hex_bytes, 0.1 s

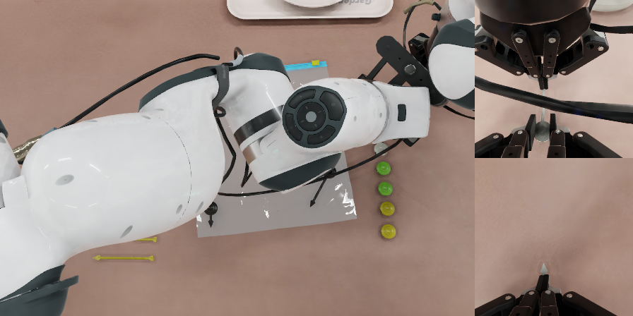R 298 819 430, 0 100 0, 60 0 -80, 2. L 247 813 389, 52 76 39, 61 0 -79, 20. Camera 865, -2 94 35, 100 2 0

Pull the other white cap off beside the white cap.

800800800800800800FFF7C27F97EC8407F47B7FFF
